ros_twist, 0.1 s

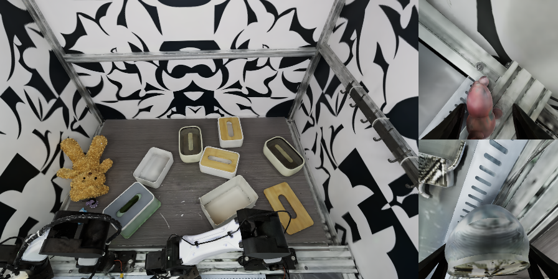R -28 2 33, 0 -2 -100, 89 45 -1, 95. L -35 542 22, -17 44 -88, 78 61 15, 66. Camera -133 -87 888, 63 0 -77, -1 -100 -1

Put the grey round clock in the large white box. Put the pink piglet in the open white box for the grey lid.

right_twist: {linear: {x: 0.000, y: 0.000, z: 0.000}, angular: {x: 0.00, y: 0.00, z: 0.00}}
right_gripper: {position: 0.095}
left_twist: {linear: {x: 0.000, y: 0.000, z: 0.000}, angular: {x: -0.02, y: 0.02, z: 0.00}}
left_gripper: {position: 0.066}
